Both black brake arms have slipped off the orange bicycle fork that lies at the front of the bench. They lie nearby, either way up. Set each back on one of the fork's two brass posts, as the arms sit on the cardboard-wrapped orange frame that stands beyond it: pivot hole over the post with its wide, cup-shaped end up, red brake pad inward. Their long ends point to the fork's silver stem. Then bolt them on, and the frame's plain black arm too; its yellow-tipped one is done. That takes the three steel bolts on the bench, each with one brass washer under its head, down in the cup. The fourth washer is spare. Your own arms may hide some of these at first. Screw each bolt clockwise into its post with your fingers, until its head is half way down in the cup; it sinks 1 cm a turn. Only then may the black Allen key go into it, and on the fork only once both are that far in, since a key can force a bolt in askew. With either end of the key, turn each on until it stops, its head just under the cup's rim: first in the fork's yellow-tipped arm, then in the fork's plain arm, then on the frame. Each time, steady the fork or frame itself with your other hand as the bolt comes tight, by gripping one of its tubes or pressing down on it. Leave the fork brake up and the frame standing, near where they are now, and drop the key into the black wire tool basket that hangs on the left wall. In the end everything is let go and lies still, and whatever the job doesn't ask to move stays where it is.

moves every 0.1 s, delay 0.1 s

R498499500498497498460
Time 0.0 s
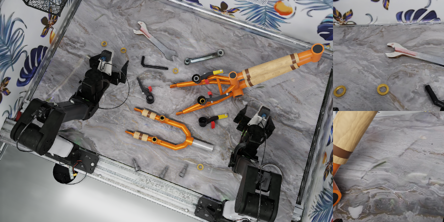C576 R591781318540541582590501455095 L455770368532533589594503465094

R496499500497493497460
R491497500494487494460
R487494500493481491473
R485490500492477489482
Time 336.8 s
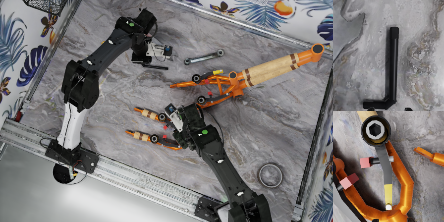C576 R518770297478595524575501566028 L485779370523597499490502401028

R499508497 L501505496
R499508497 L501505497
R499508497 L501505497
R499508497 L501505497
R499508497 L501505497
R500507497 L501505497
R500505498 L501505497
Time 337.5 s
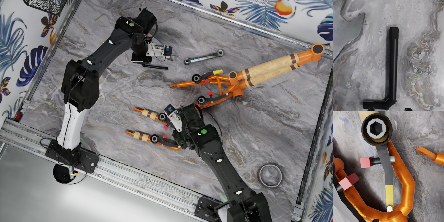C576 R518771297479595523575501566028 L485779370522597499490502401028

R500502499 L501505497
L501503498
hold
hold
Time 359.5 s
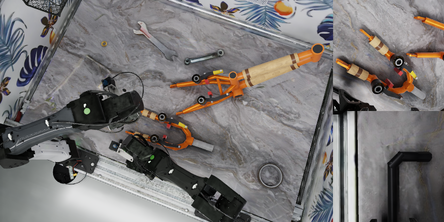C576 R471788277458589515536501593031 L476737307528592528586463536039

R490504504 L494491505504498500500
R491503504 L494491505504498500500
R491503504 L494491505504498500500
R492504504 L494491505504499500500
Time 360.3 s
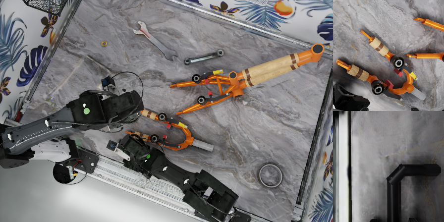C576 R468793278457589516536501593031 L476737307528592528586463536039

R497499501 L496493503503499499500
R497499501 L496493503503499499500
R498499501 L496493503503499499500
R498498501 L496493503503499499500
R498498500 L496493503503499499500
R498498500 L496493503
R498498501 L497494502
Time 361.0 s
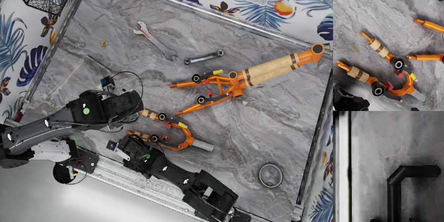C576 R468793278457589516536501593031 L476737308527592529586463536039

R498498501 L498495501
R498498500 L498497500
R498498500 L499498500
R498498500 L499498500
R498498500 L499498500
R498498500 L499498500
R498498501 L499498500
R499499501 L499498500
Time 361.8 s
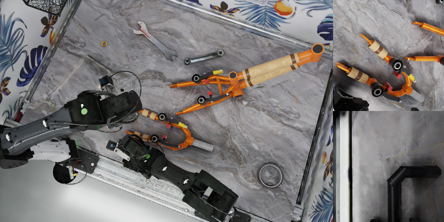C576 R467793278457589516536500593031 L475736308528591531585462536039

hold
hold
hold
hold
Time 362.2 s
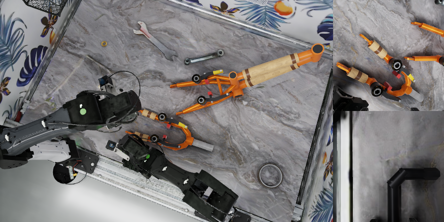C576 R467792278456589516536500593031 L475735308528591531585461536040

R500500500500500500470
R500500500500500500470
R500500500500500500488
R500500500500500500490
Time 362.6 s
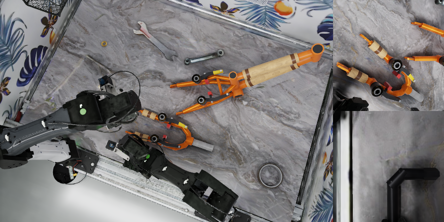C576 R467792278456588516536500593011 L475735308528591531585461536040

R500500500500500500490
R500500500500500500490
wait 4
R500493500
R500486500
R502473500500501501490
R503461500499502502490
R509454500496505507490
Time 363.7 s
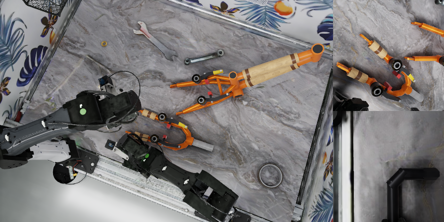C576 R467790278457589516536501593011 L475735308528591531585461536040

R513452502493508511490
R519458500488511515490
R524465501485513517490
R526470496483513518490
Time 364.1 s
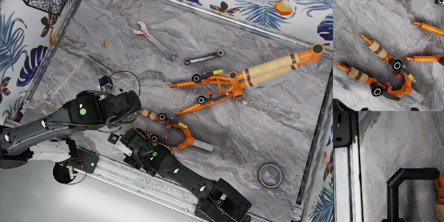C576 R469776281449584516543509590011 L475735308528591531585461536040

R525472493482512519490
R522470493482512520490
R520468494482512521490
R518468496483511522490 L503509503500500500494
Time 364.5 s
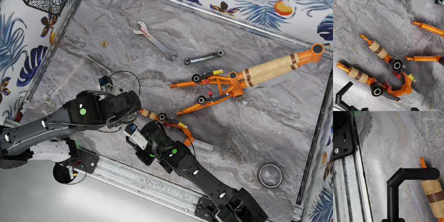C576 R478769282438577513554530579011 L475735308528591531585461536040

R516468497483511522490 L506518506500500500494
R513471503483509523490 L509527508
R509473509483508524490 L510532510
R505476516483507525490 L509522509
